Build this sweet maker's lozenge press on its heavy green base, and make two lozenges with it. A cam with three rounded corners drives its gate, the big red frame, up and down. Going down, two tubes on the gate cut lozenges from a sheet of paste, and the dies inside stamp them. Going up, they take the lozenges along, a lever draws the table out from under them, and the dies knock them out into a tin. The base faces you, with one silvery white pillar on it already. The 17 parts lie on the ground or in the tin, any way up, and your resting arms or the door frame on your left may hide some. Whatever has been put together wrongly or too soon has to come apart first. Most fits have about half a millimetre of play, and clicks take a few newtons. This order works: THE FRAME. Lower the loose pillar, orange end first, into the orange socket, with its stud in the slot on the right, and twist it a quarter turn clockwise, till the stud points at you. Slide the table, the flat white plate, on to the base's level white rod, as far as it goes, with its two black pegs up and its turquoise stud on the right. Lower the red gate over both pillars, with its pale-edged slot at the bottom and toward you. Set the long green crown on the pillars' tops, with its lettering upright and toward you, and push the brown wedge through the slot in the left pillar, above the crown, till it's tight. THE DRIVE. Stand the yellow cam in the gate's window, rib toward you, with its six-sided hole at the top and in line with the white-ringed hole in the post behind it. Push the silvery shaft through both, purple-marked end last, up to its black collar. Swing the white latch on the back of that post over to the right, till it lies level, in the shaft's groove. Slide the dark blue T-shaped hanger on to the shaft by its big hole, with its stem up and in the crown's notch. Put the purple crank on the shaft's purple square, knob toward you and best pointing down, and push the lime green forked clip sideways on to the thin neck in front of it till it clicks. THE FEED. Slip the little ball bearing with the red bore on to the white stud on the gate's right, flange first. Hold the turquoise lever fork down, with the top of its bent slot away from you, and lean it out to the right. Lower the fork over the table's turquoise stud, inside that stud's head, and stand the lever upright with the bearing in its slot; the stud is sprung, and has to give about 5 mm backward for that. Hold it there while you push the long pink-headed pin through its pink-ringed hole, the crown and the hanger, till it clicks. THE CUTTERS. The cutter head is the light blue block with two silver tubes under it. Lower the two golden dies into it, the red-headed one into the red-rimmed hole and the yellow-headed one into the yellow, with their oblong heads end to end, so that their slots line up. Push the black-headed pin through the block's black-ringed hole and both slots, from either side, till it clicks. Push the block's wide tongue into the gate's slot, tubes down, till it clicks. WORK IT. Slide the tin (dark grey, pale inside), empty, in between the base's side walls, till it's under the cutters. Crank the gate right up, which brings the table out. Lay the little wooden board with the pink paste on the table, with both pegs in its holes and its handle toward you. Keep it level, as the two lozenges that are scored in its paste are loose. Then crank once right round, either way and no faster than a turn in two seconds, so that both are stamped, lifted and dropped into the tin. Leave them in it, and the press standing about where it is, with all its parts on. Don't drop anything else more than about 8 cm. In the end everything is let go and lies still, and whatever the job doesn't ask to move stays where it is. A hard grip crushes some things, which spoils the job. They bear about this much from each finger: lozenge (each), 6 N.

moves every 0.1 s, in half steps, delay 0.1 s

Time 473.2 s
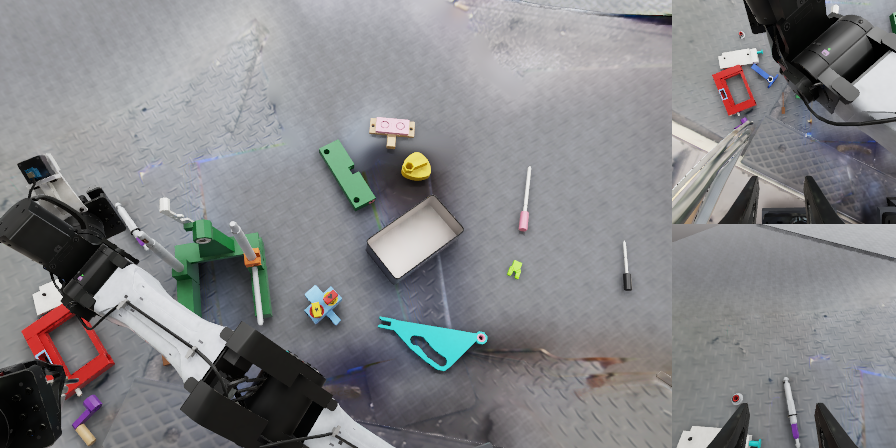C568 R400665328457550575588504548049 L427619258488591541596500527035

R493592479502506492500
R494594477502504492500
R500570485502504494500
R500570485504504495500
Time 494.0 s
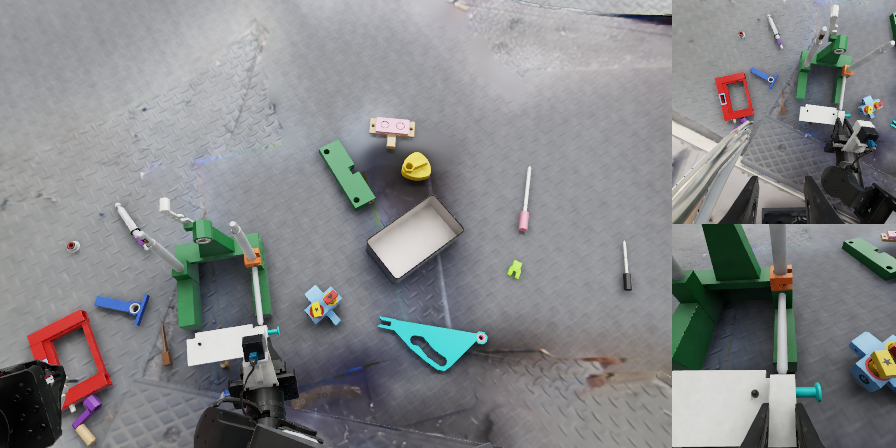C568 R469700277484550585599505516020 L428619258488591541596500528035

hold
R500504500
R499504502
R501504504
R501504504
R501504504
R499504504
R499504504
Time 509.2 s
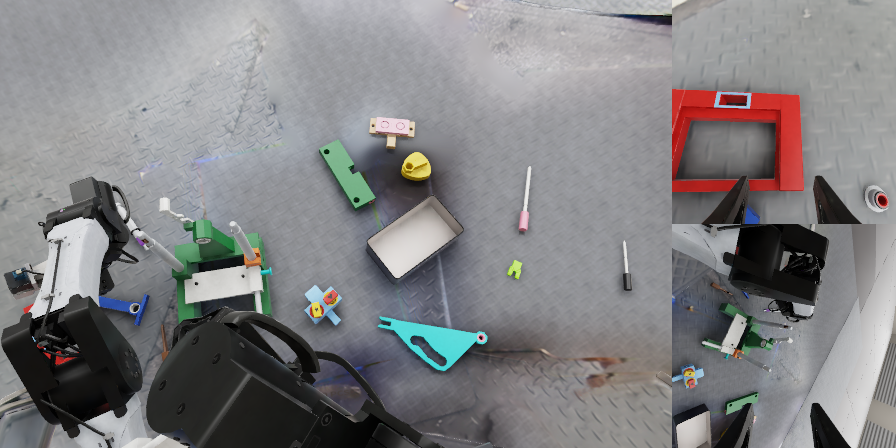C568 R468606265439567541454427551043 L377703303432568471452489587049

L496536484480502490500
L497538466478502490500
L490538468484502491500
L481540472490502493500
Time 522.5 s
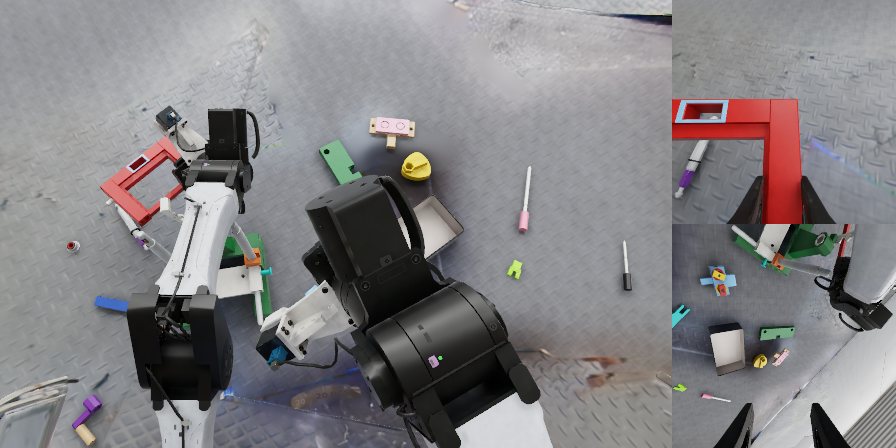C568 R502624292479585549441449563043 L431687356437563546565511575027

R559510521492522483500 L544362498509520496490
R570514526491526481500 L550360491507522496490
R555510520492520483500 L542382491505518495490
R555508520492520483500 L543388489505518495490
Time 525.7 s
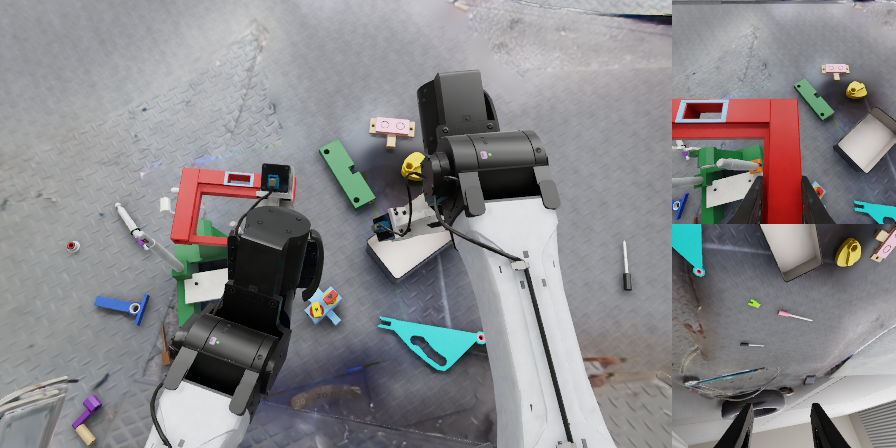C568 R548634310540588526478482596043 L484640306502565576599508491027

L571474448526542497490
L571474449528542496490
L570478451528542496490
L571482449528542496490
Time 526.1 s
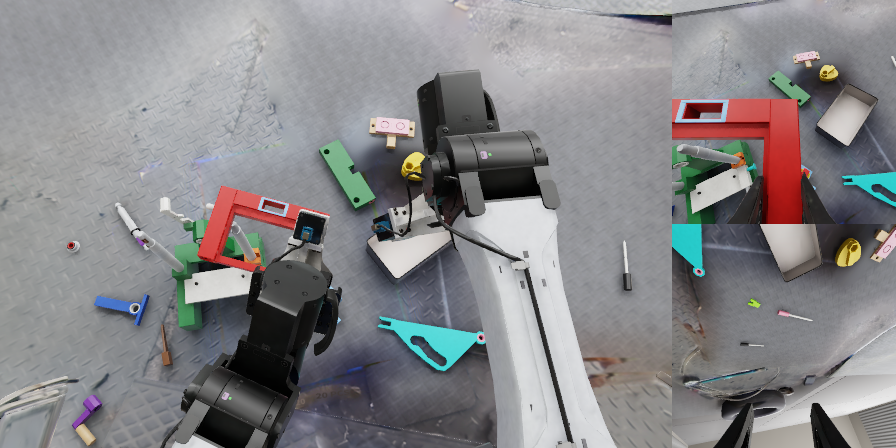C568 R548634310540588526478482596043 L493645296515563576596511473027

L569480453526542495490
L566478457527540493490
L553468474526530491490
L548464478526528491490
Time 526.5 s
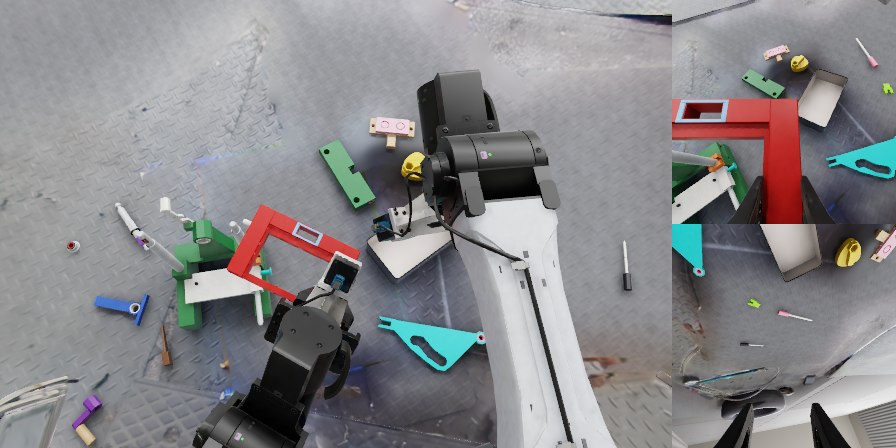C568 R548634310540588526477482596043 L501651286527562574589513457027

L545462482524524490490
L543464479523524492490
L540466482521522491490
L535464485519520491490
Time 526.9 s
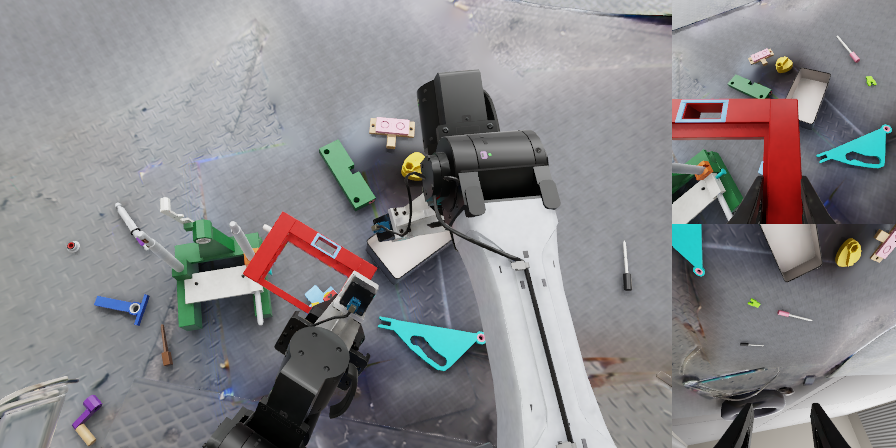C568 R548634310540588526477482596043 L505653283533560573585516449027

L532464488520518489490
L530462490520516489490
L530462490520516489490
L530462490518516488490
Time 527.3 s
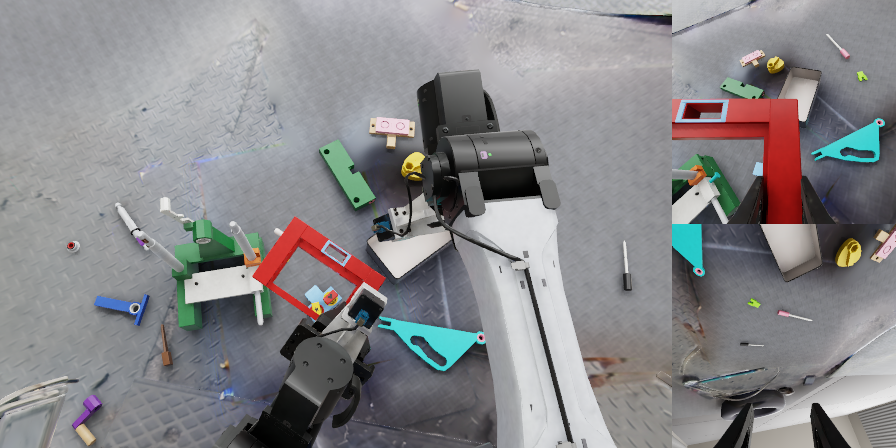C568 R548634310540588526477482596043 L507654280536560572582517445027

L529460492518516488490
L526458495518512488490
L523456498518510488490
L521456500516510488490
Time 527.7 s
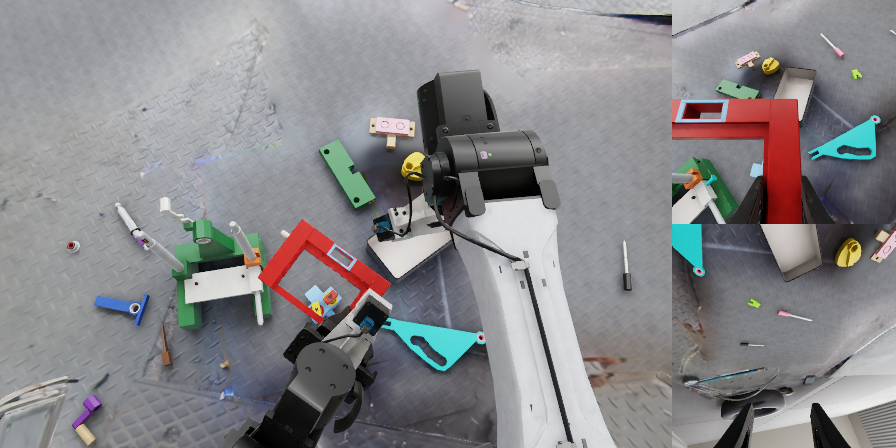C568 R548634310540588526477482596043 L508655279538559571580518443027

L519458499516508488490
L518458501516508488490
L516462502515506490490
L512472503510506493490
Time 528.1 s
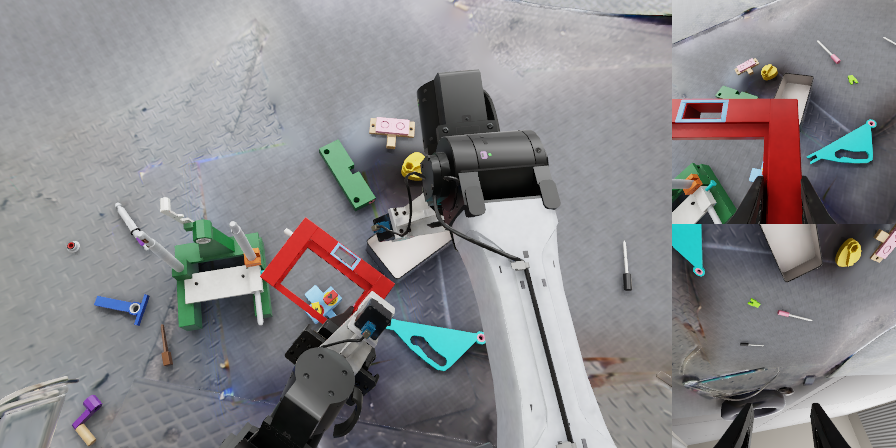C568 R548634310540588526477482596043 L509652279541556573579518442027

L508486502505504495490
L502498499
L500502500
hold
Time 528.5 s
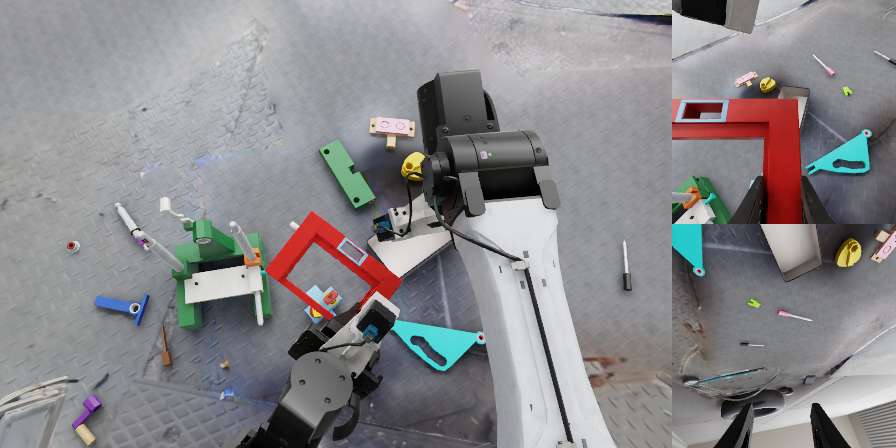C568 R548634310540588526477482596043 L511649279544551574578518441027

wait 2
R470492502499492502500
R443486504499484502500
R421478509499478502500
R407480507501474502500
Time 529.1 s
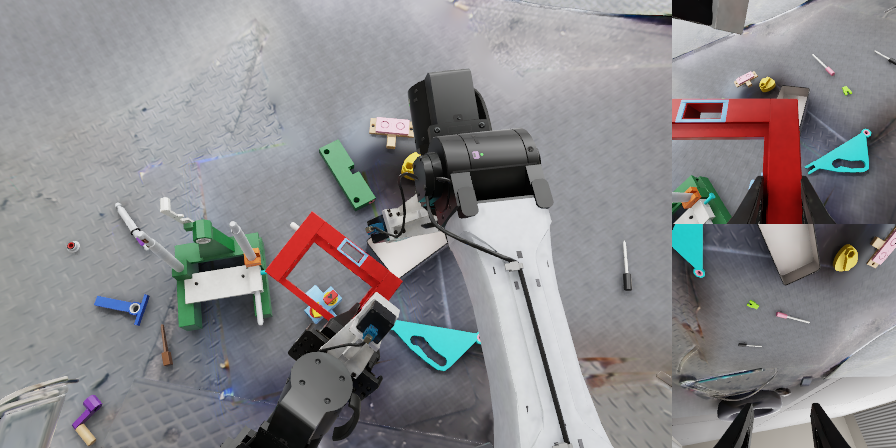C568 R544633310539588528473482595043 L511649279544552573578518440027

R407484498499474502500
R410490493499474502500
R411490491499472502500
R410494489499472502500
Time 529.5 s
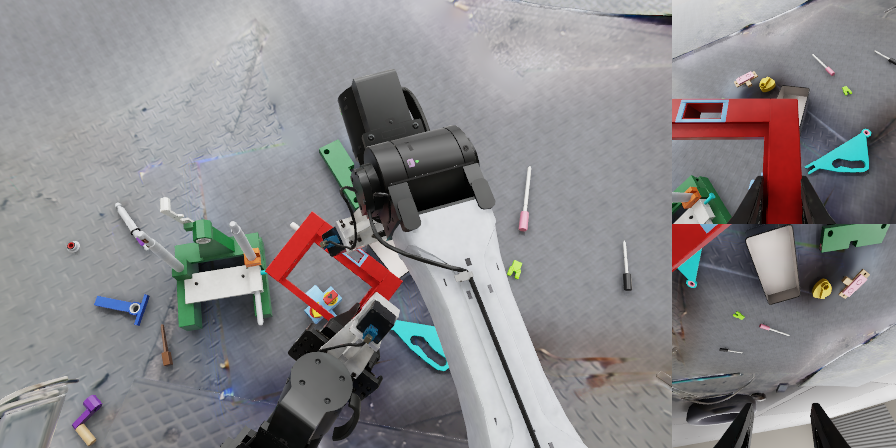C568 R529631310534588534458482589043 L511649279544552573578518440027

R414496488499472502500
R411498483499472502500
R412502481501470502500
R412504479501468502500
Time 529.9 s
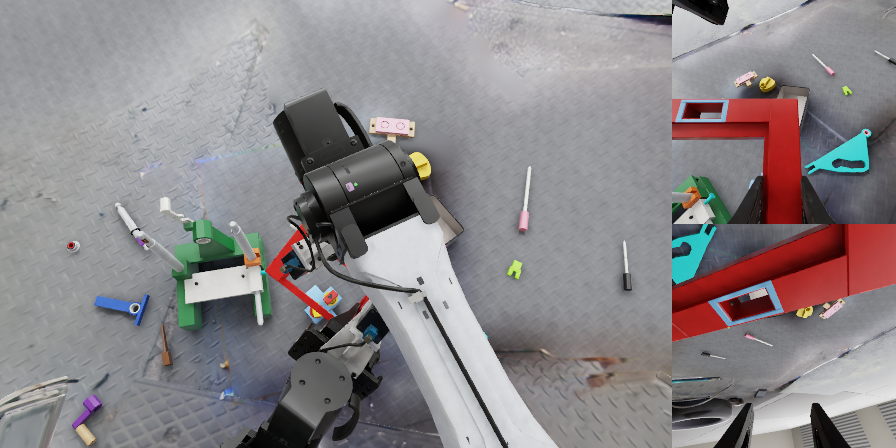C568 R515631308528588538444482581043 L511649279544552573578518440027

R413510475499468502500
R419512471499470502500
R425510472501474502500
R445506480501482502500
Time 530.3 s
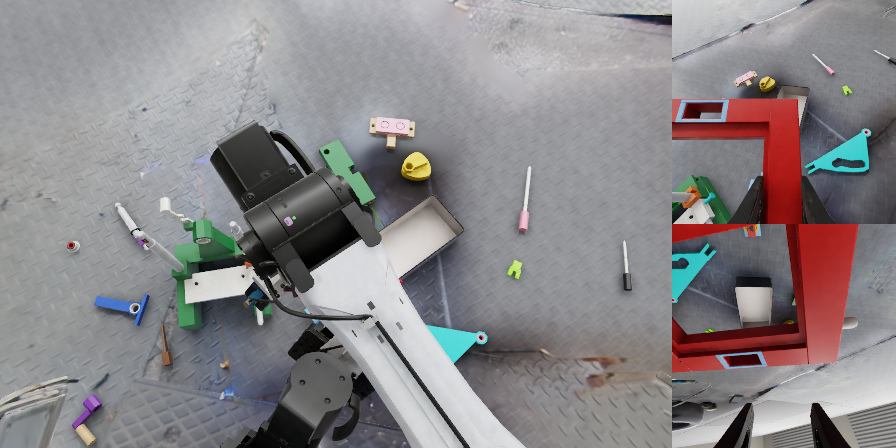C568 R501633304522588541431484571043 L511649279544552573578518440027

R457504484503486505500
R463504483503488505500
R464506481501490504500
R466500482503490505500
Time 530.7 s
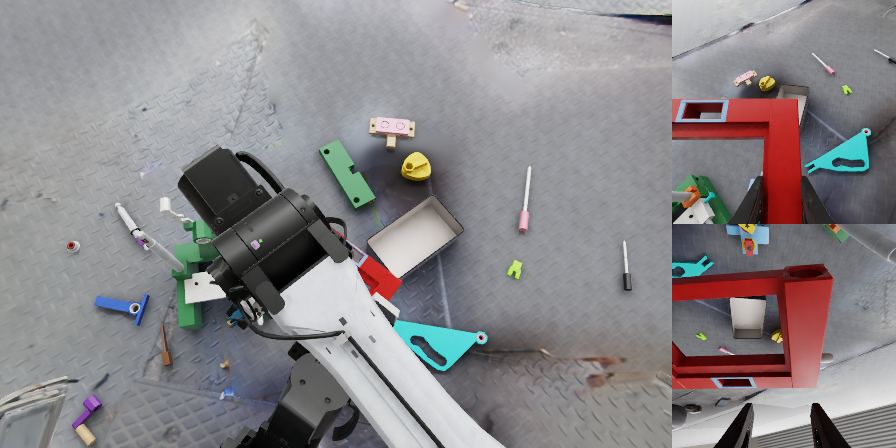C568 R495635301519588543426484566043 L511650279544552573578518440027

R471498485503492505500
R475500487503494505500
R479500488503494505500
R479500488503496505500
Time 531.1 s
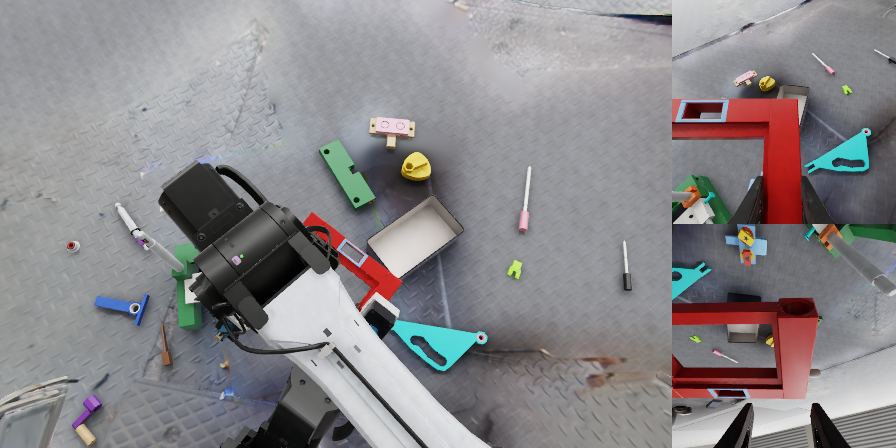C568 R491636299517589543423484562043 L511649279544552573578518440027

R479498488503496505500
R482496491503496505500
R488496492
R493496496
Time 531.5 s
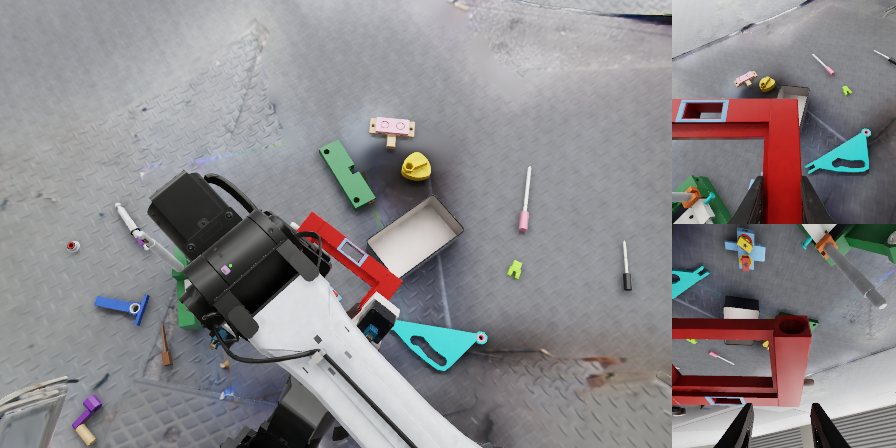C568 R489636298516588544421484560043 L511649279544552573578518440027

R493494496
R493494496
R493494494
R495494496
R497496497
R499496498
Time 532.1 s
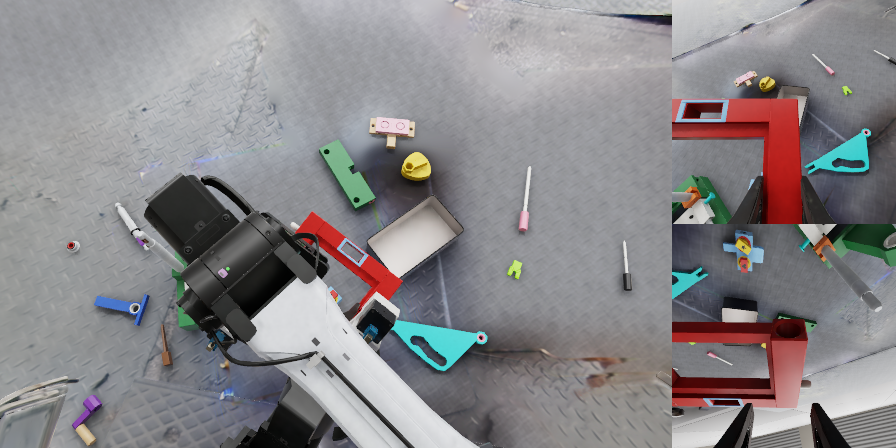C568 R488636297515588544421484559043 L511649279544552573578518440027

R501496498
hold
hold
hold
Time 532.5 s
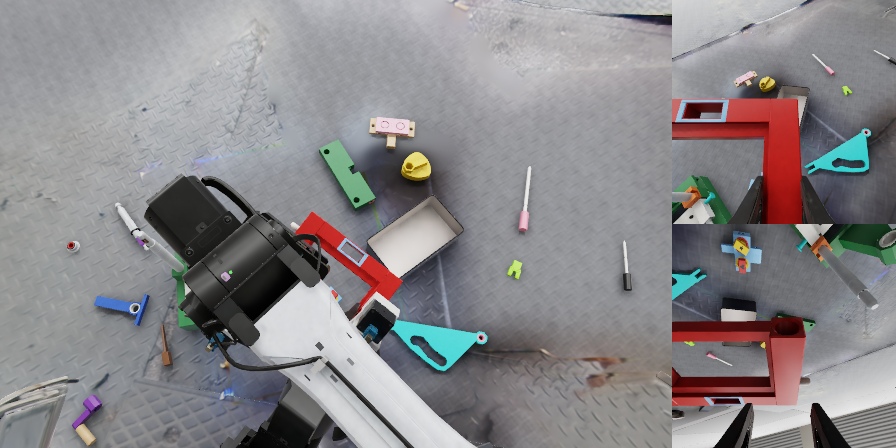C568 R488635297514588545422482560043 L511649279544552573578518440027

hold
R499512504
R499524510
R498532514
R499530518
R497520518
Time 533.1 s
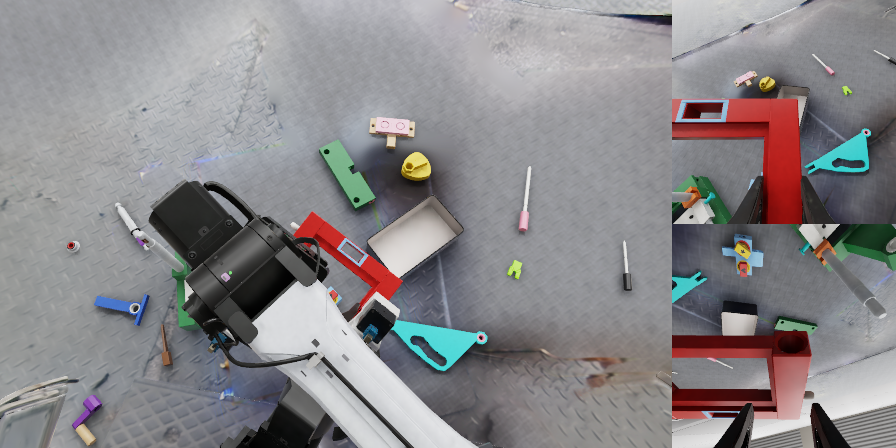C568 R488639297514589544422483560043 L511649279544552573578518440027

R499518518
R503516520
R505518518
R505518518
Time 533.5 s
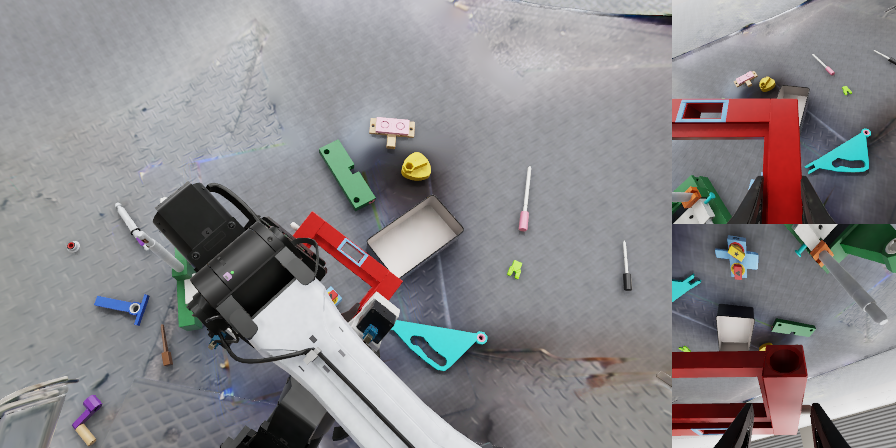C568 R487642299513588545422481560043 L511649279544552573578518440027

R506520516
R506522516
R506518516
R504512514
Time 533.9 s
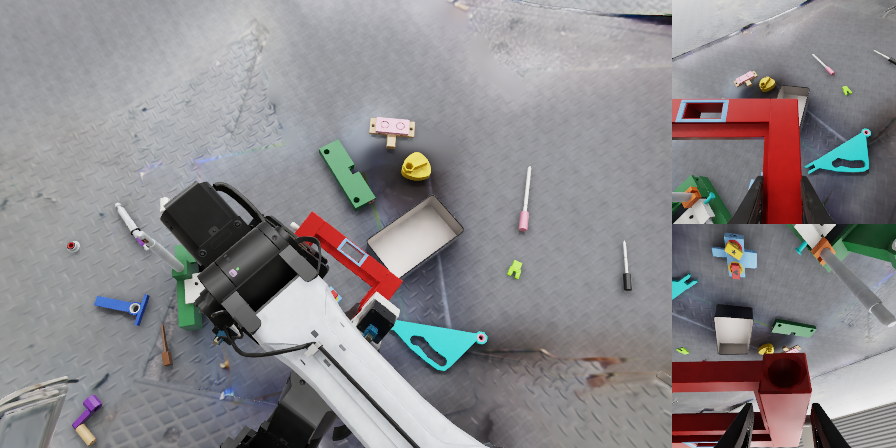C568 R487644300513588545422481560043 L511649279544552573578518440027

R503508511
R504508509
R506508508
R506508508
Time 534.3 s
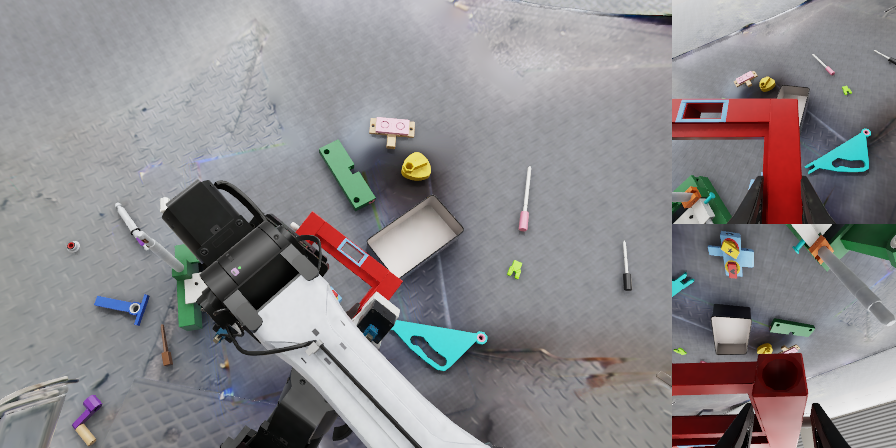C568 R487644301513588546422480560043 L511649279544552573578518440027

R505508505
R501508504
R499508502
R499506502
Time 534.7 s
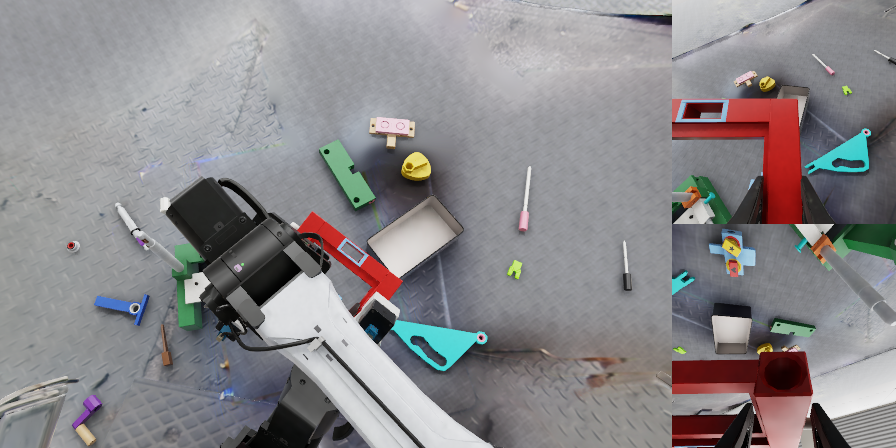C568 R488645301513588545422481559043 L511649279544552573578518440027

hold
hold
R500500500502500501460
R500500500502500501460
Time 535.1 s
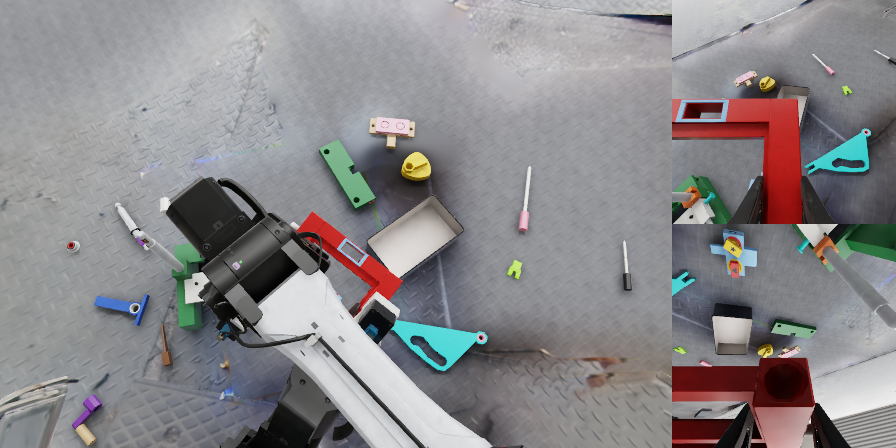C568 R488646301514588545421482559035 L511649279544552573578518441027

R499498502502500501475
R499498502502500501474
R499498502502500501474
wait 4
L501498498500500500514
L501498498500500500512
L500498500500500500511
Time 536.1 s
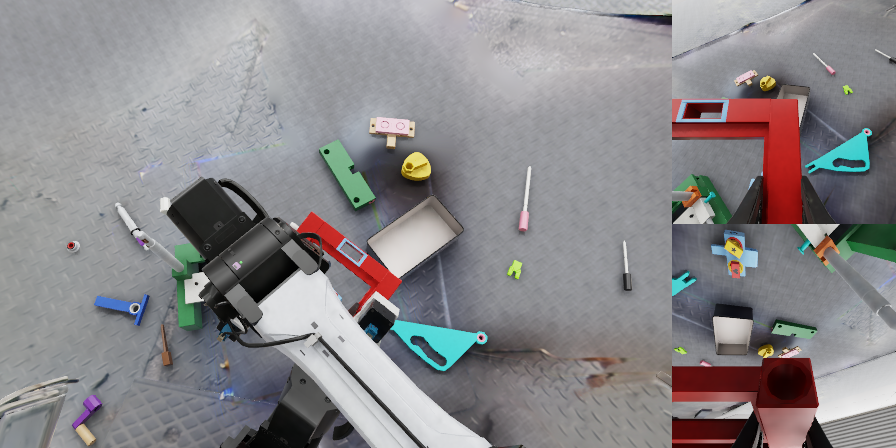C568 R488646301513588545421482559027 L511649279544552574579518441033

R502494499 L497506497
R503496497 L495512495
R504496495 L495512495
R504496495 L495512495
R503496497 L495512495
R503496497 L498512493
R502496499 L498512493
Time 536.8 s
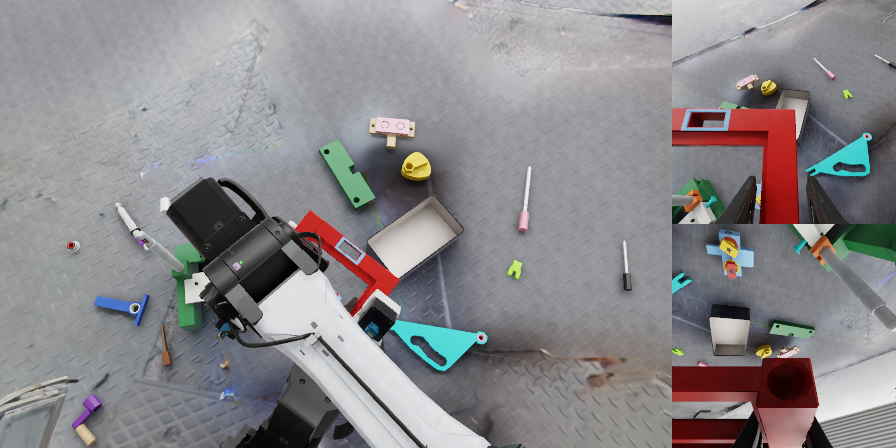C568 R487646302513588545421481559027 L511648280544550574579518441038

R502494501 L495512495
R500494500 L495510495
R499494502 L497508497
R499494502 L499506498
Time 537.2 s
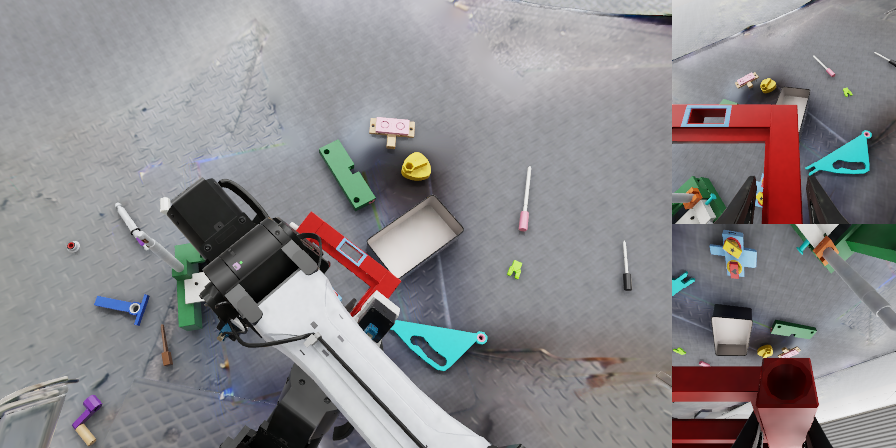C568 R488646301513588545421482559027 L511649279544551574579518441038

R499494502
R499494502
R499494502
R499494502
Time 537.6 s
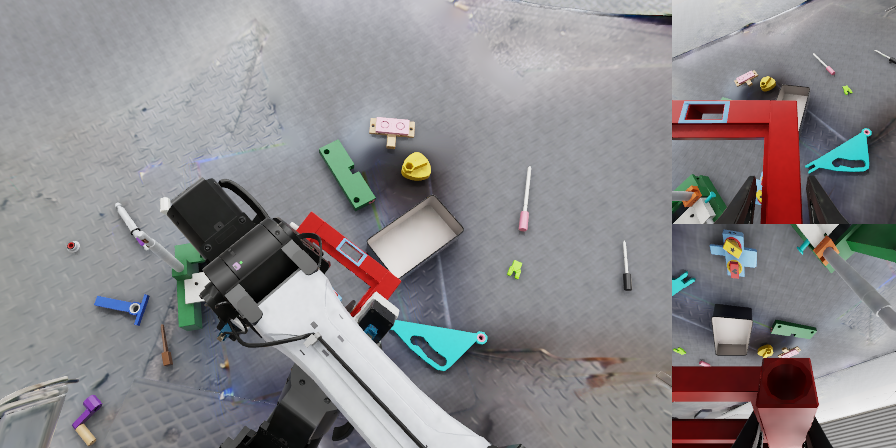C568 R488646301513588545421482559027 L511649279544552573578518441038

R499496502
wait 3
L492490485
L483480472
L476472460
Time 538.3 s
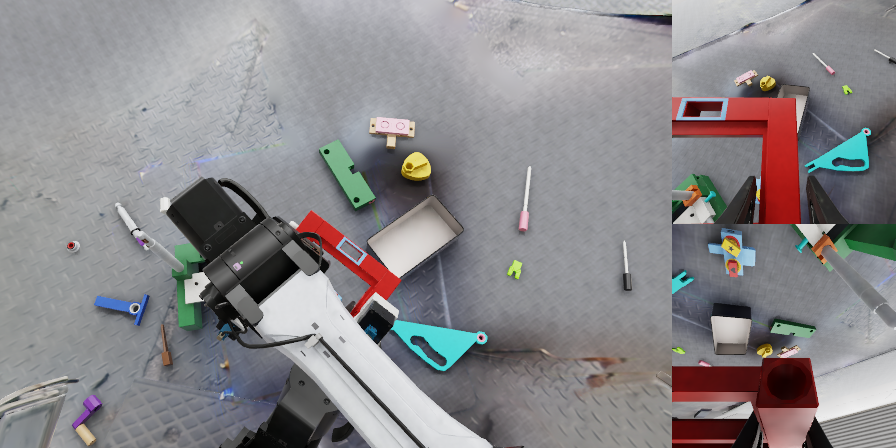C568 R488646302513588545421482559027 L510649278544552573578518441038

L473472457
L460494459497498518500
L448514462496498536500
L430520461492498543500
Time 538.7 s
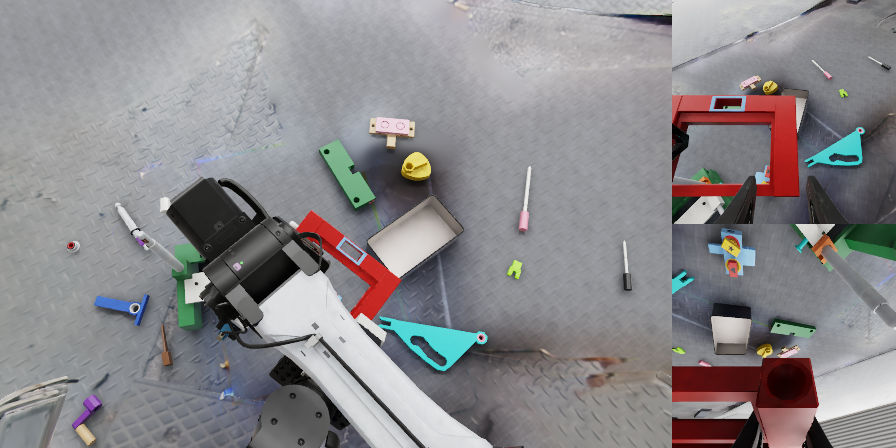C568 R488646302513588545421481559027 L506642272544550575578520441038

L415514461490496543500
L416500466491496537500
L415492463493494533500
L416490457491496533500
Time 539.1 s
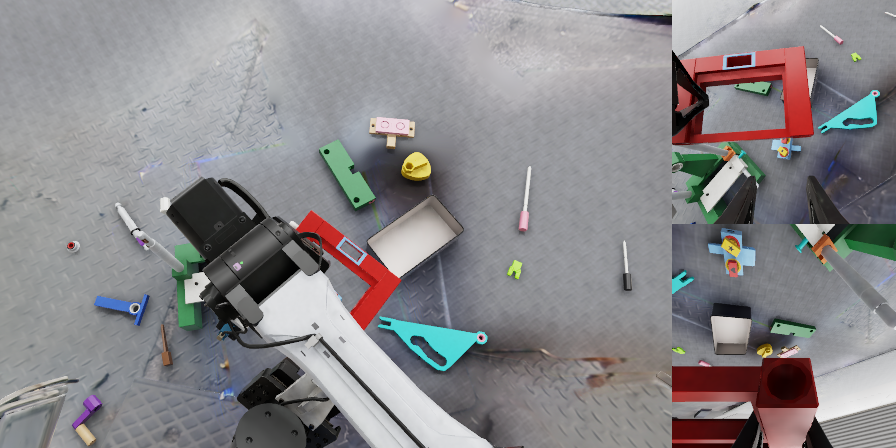C568 R488646302513588545421481559027 L495644266534560573574531440038

L414494451487496532500
L434494462488496526500
L437496457487496523500
L436498448485496523500
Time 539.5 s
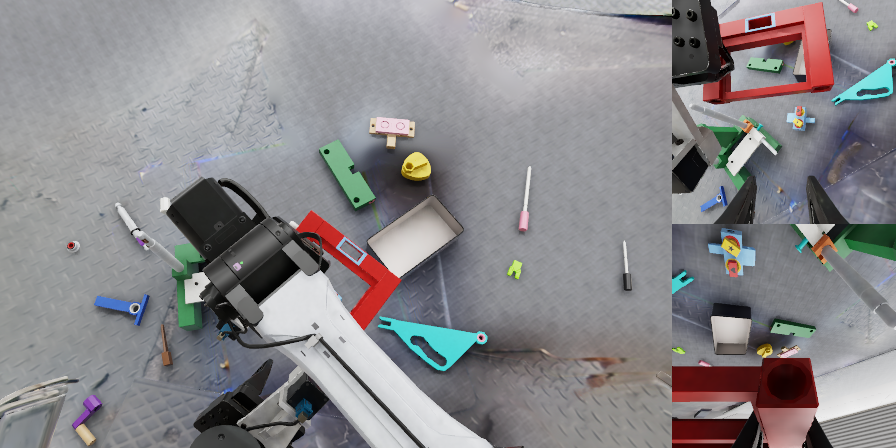C568 R488646302513588545421481559027 L484643259525566571572537441038

L425492441485494523500
L443490452489496518500
L442478471485484510500
L436468484478472504500
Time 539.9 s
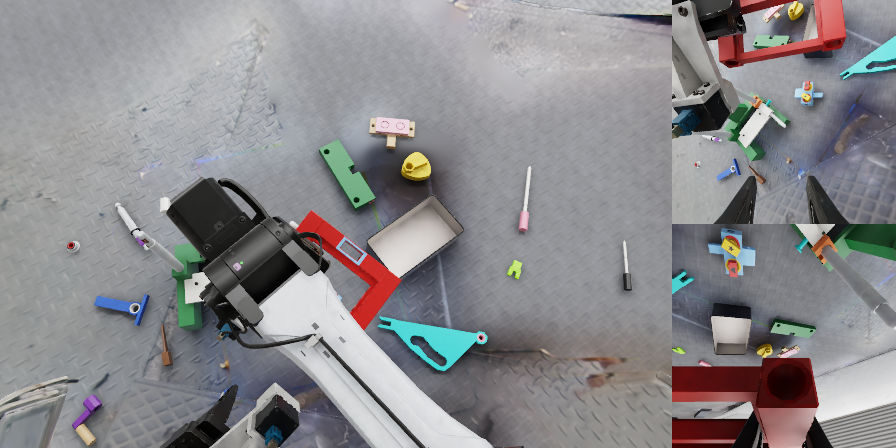C568 R488646302513588545421481559027 L474641252516570569571541442038

L431456501476462495500
L435454509477458491500
L439460510479458486500
L443460511480456482500
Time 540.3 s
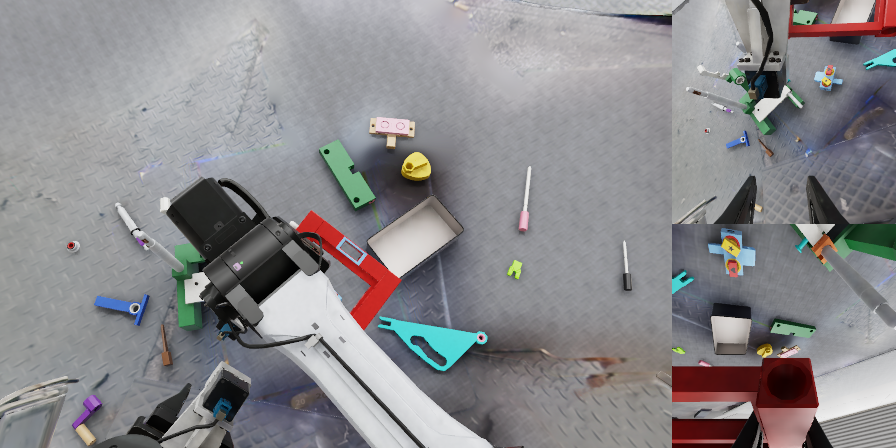C568 R488646302513588545421481559027 L463633254503576565582535455038

R494482500509506511490 L438462512481454480500
R489466501517514520490 L440460512483454479500
R484456504525522530490 L438464512483452479500
R481458507527528535490 L438468512486452477500
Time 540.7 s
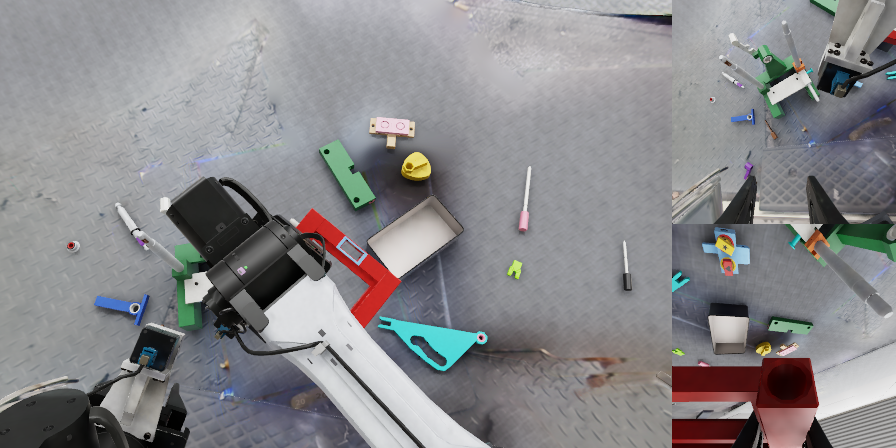C568 R488642302511587549424475561027 L452627258494581558593525474038

R476472510525530536490 L436468507486452477500
R473480513523532538490 L432470506488450476500
R473482515522534540490 L430474503488450476500
R470478516523534542490 L430480499489450474500
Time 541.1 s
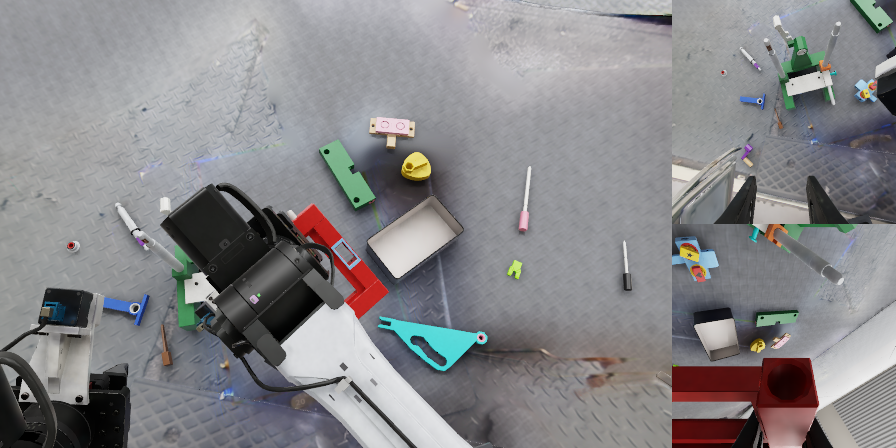C568 R486636302505582558438457566027 L439621261488585551599515498038

R470476516525534544490 L435486488489452474500
R470474518524534546490 L440490479489452472500
R472476519524534548490 L466498480490468478500
R469476520523534550490 L489500487492482485500
